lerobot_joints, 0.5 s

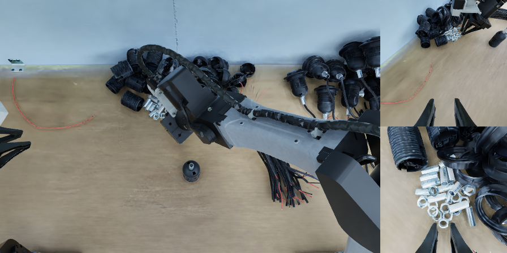R joints 46 115 72 -16 1 1, 330 31 21, 36 36 -86, 71 -70 1, 18. L joints 31 63 50 -67 49 77, 224 298 169, 49 -59 -64, -77 -64 1, 26. Camera 54 -5 687, 35 0 -93, 0 -100 0
{"right_j1.pos": 46.1, "right_j2.pos": 115.1, "right_j3.pos": 71.8, "right_j4.pos": -16.0, "right_j5.pos": 0.9, "right_j6.pos": 0.6, "right_grip.pos": 20, "left_j1.pos": 31.2, "left_j2.pos": 63.4, "left_j3.pos": 49.7, "left_j4.pos": -66.6, "left_j5.pos": 49.1, "left_j6.pos": 76.6, "left_grip.pos": 28}

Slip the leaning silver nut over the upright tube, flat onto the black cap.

{"right_j1.pos": 46.0, "right_j2.pos": 116.6, "right_j3.pos": 72.4, "right_j4.pos": -14.9, "right_j5.pos": 0.8, "right_j6.pos": 0.5, "right_grip.pos": 19, "left_j1.pos": 31.2, "left_j2.pos": 63.4, "left_j3.pos": 49.7, "left_j4.pos": -66.6, "left_j5.pos": 49.1, "left_j6.pos": 76.6, "left_grip.pos": 27}
